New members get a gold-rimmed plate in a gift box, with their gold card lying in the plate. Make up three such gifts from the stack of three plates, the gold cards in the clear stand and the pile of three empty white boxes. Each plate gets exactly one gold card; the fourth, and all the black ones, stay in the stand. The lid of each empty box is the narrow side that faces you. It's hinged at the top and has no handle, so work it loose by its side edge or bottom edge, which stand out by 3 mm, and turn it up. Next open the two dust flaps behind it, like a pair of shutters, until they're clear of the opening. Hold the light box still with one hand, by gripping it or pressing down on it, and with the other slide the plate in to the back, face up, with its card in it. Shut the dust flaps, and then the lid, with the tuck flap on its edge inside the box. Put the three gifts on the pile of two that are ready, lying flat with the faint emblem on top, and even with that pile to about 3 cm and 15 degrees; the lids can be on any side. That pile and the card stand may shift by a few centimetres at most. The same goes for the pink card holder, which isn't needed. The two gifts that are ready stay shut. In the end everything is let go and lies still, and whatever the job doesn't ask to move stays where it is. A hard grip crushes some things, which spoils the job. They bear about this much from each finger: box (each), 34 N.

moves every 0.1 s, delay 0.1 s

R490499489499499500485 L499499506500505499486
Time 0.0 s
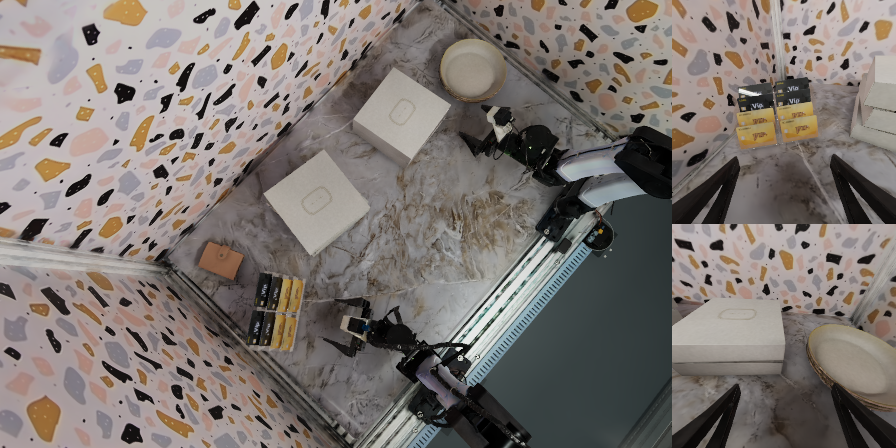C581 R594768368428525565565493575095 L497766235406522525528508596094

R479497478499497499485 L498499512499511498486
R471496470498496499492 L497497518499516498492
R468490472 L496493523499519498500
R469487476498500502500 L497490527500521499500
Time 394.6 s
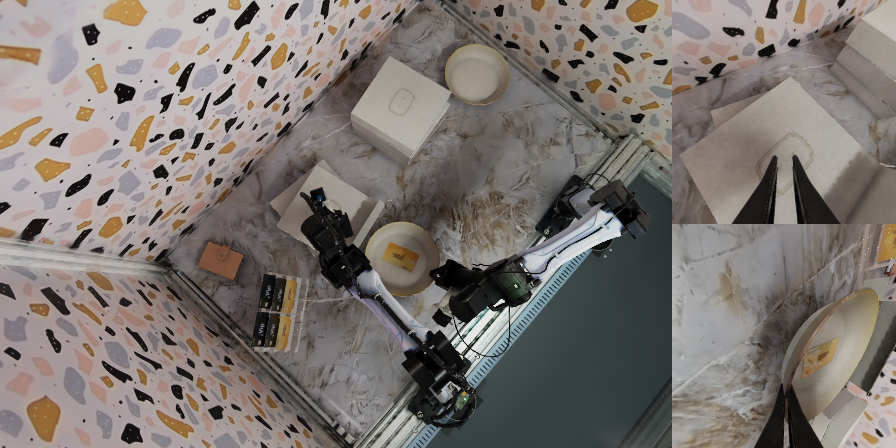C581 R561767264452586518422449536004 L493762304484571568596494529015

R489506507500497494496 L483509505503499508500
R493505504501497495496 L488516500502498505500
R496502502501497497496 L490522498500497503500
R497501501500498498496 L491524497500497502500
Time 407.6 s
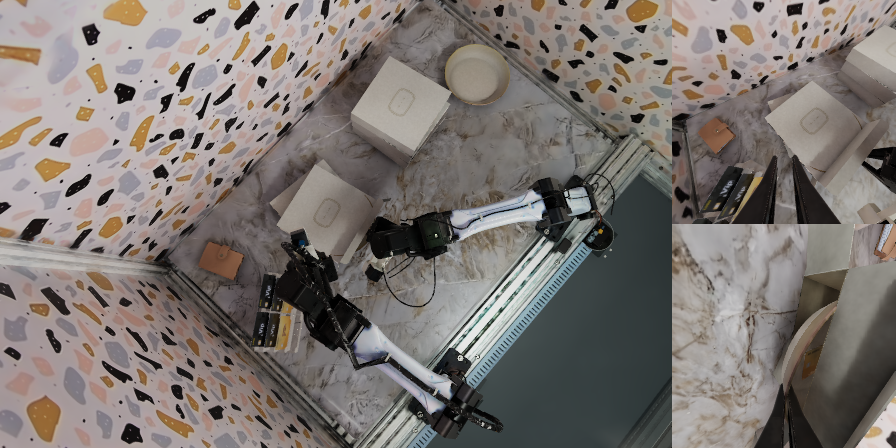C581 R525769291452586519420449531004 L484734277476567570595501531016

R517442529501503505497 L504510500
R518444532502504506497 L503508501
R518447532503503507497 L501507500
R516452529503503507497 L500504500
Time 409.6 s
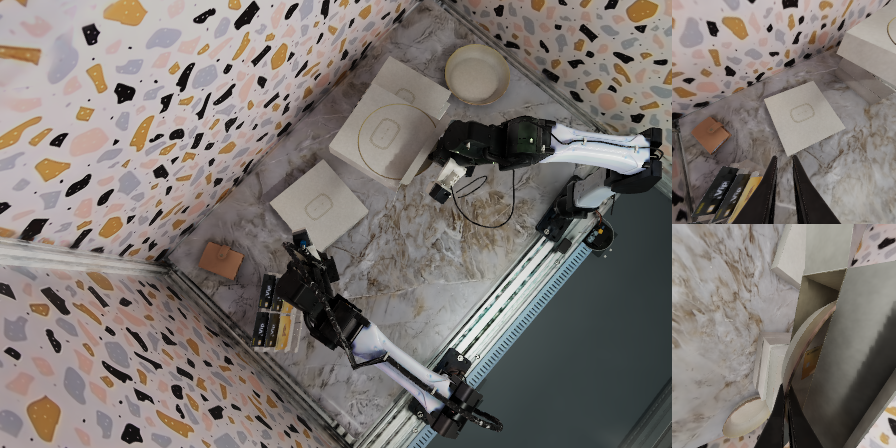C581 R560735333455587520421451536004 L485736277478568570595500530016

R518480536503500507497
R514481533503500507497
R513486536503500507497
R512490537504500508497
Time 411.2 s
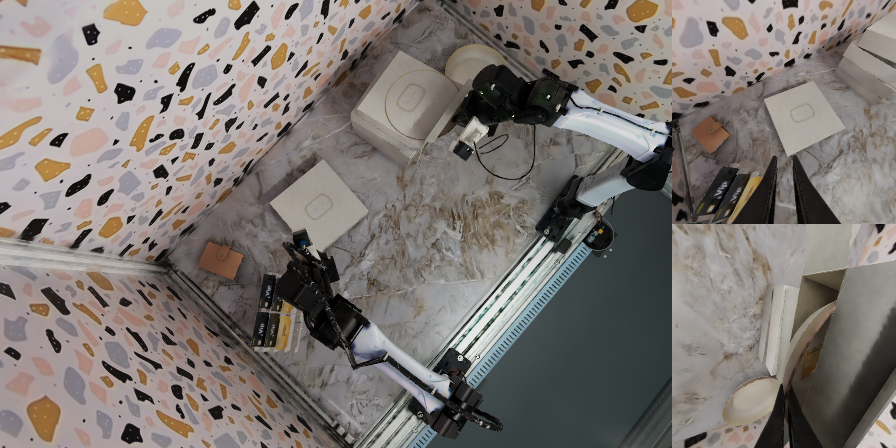C581 R575745357456588520421452538004 L485736277478568570595500530016

R492492509504500508496
R493491509504500508497
R493488508503500508497
R493486507503501508497
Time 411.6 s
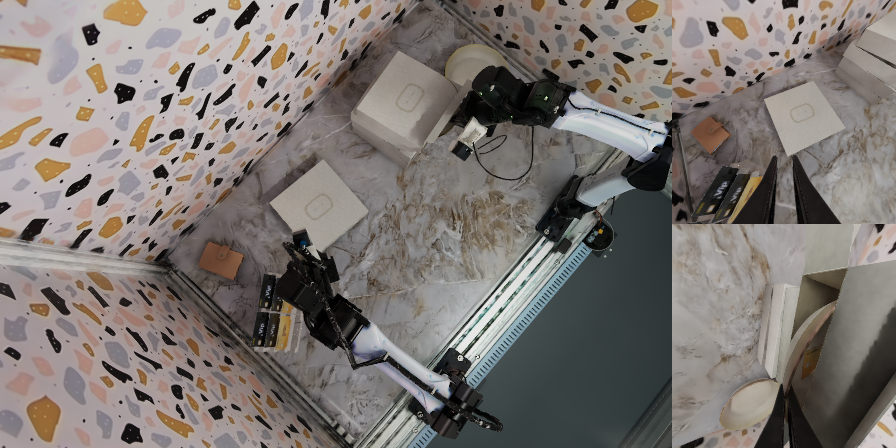C581 R575746358455587521421451538004 L485736277478568570595500530016

R493485507503501507497
R494486506503501507497
R494486506503500506496
R495487505503500506497
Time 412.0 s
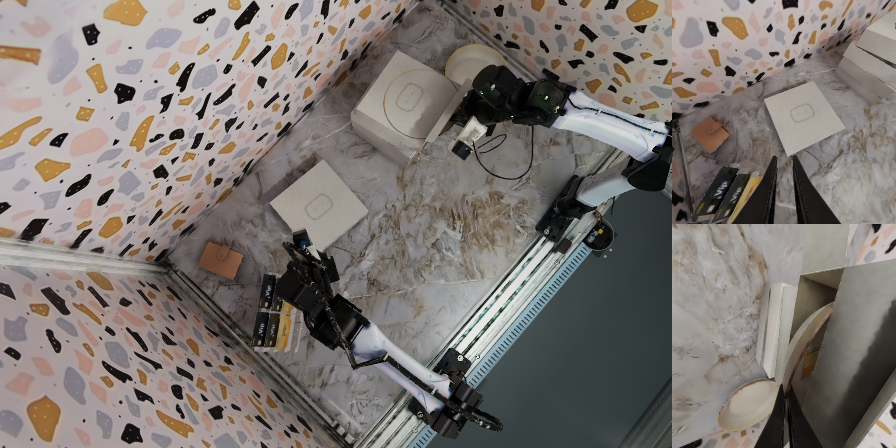C581 R575746358454586521422450537004 L485736277478568570595500530016

R494488505503500506497
R494489504503500505497
R494492503502500504497
R496496501
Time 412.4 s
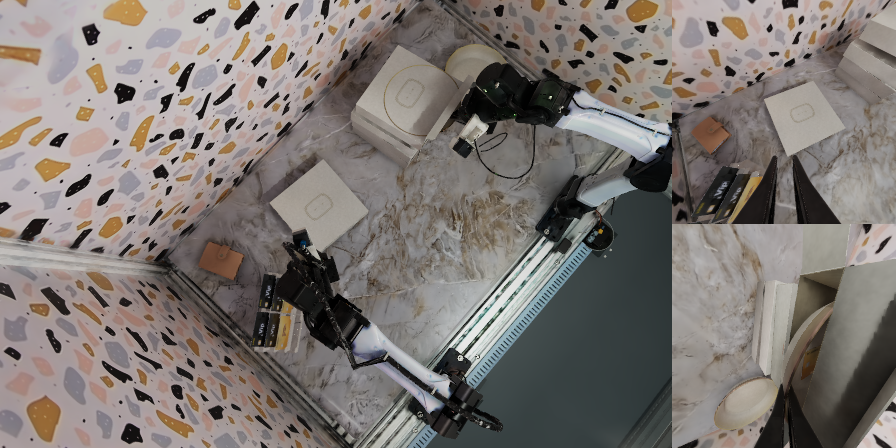C581 R574743359451584523424446536004 L485736277478568570595500530016

R498499501
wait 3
R500504501 L509500512502503500500
R501509501 L518499525504506500500
R502513502 L526498535506508500500
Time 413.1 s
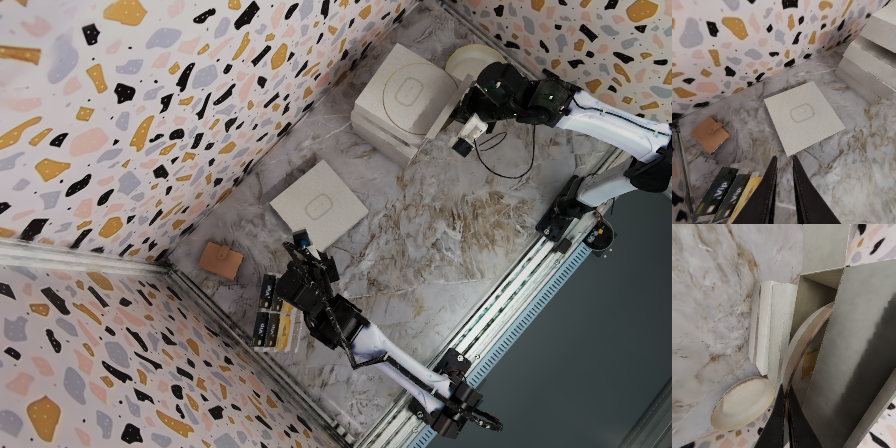C581 R573743360450583524425445536004 L486736278479567571596500529016

R503513501 L523496532506507500500
R503511500500501500496 L522495532507507500500
R501507500 L520494533507506500500
R500507501 L524495538507507500500
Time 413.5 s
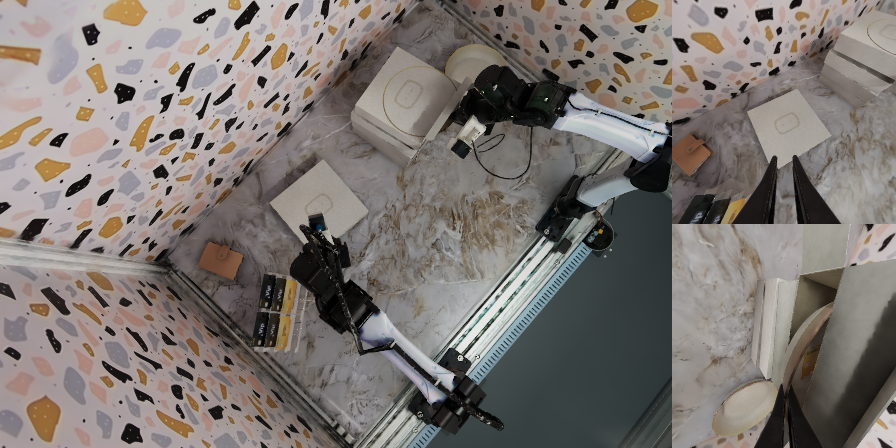C581 R574747360451584523424446537004 L493736288484564575598499521016

R500505501 L521497533506507499500
R500505500 L521499533506507499500
R501506500 L519500534506507499500
R501507500 L523498539507508499500
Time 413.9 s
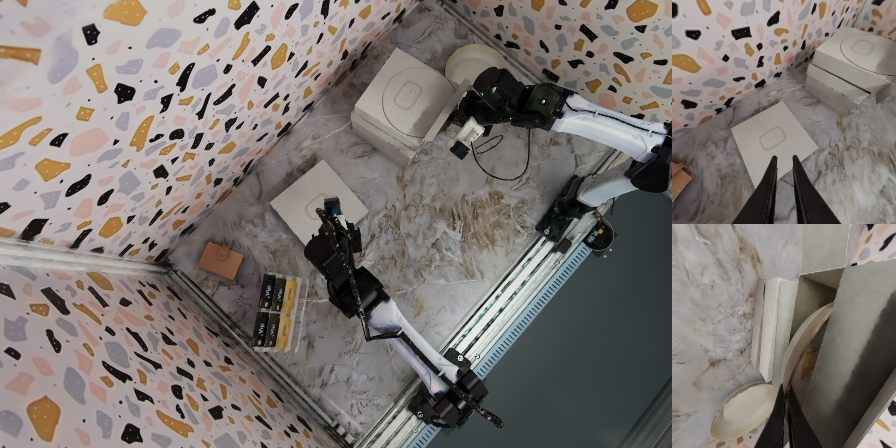C581 R573749360450583524425445536004 L501735297490560580599498513016

R502506499 L521497534506507499500
R503508499 L521494535507507499500
R503509499 L519490536508507500500
R503511499 L522488542510508501500
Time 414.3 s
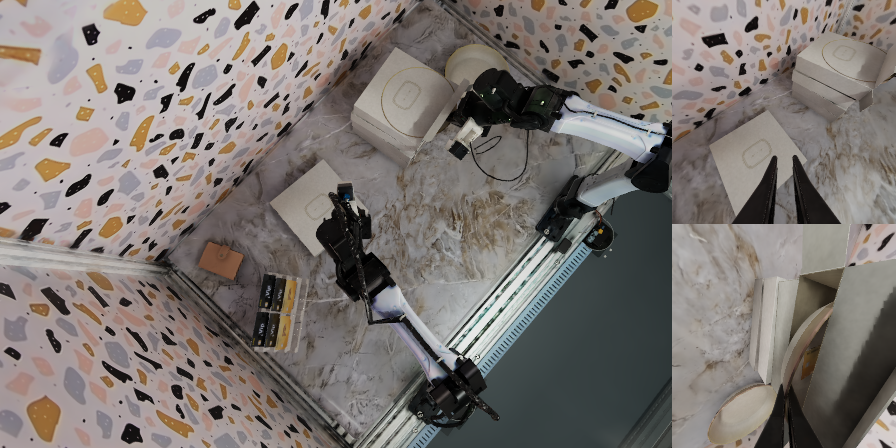C581 R573750360449582524426443536004 L509737307498557582600496505016

R504510498 L519488536509507501500
R505510498 L520487536509507501500
R505509498498501497496 L519486537509507501500
R506508498498501497496 L522485542510508501500
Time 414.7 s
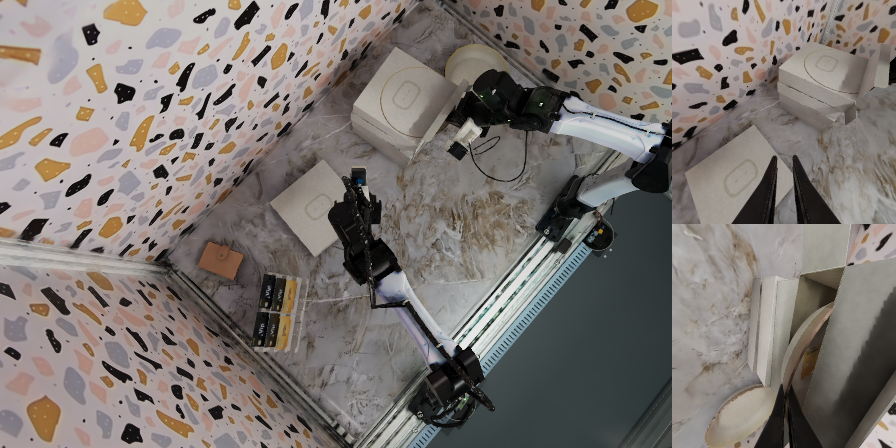C581 R572750361448582525426442535004 L516736317505553585600495497016

R506508498498501497496 L520487535508507501500
R506508497498501497497 L521488535508507501500
R506508498498501497496 L521487536509507501500
R505508498498501497497 L522487540510508501500
